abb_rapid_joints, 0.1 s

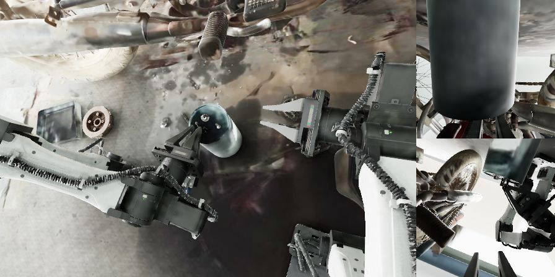R joints 6 67 44 -36 -81 103, 198 -100 244, -3 99 -13, -94 -7 -32, 22. L joints -92 87 52 -62 -70 80, 149 60 168, 94 1 -33, -2 100 -2, 15. Camera 49 -192 712, 16 37 -92, 33 -90 -30
T_ROB_R: MoveAbsJ [6.4,67.2,44.3,-36.0,-81.0,102.6], vmax, fine, tool0;
T_ROB_R: g_MoveTo 22.0;
T_ROB_L: MoveAbsJ [-92.2,86.8,51.7,-62.5,-70.3,80.5], vmax, fine, tool0;
T_ROB_L: g_MoveTo 14.8;

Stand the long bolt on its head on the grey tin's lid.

T_ROB_R: g_MoveTo 22.1;
T_ROB_L: MoveAbsJ [-93.4,84.6,53.8,-73.4,-66.3,64.4], vmax, fine, tool0;
T_ROB_L: g_MoveTo 14.5;
